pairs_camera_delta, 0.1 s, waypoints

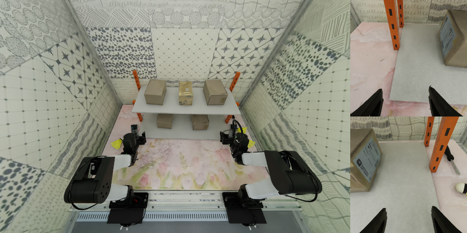R 362 119 810, -3 -43 90, 100 0 3, 61. L -251 121 800, -2 -43 90, 100 -4 0, 62. Camera 783, 0 -63 -77

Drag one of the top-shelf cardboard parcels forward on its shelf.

R: position x=-21 y=-1 z=-36 rotation rx=+4.2 ry=-2.5 rz=-3.2 grip=-40 | L: position x=-1 y=-4 z=-33 rotation rx=+5.4 ry=+5.3 rz=+7.2 grip=-41
